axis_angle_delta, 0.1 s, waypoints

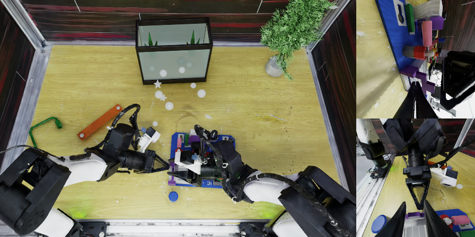R 189 4 97, 10 95 -31, 99 -11 -2, 35. L 202 27 46, -7 -88 -47, -13 -46 88, 0. Camera 4 -5 857, 42 -1 -91, 0 -100 1

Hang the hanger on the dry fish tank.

right position: 0.0 0.0 0.2; rotation: 0.24 -0.96 0.15 0.8; gripper: 3.6
left position: -1.1 1.9 -1.5; rotation: 0.58 0.81 0.09 4.0
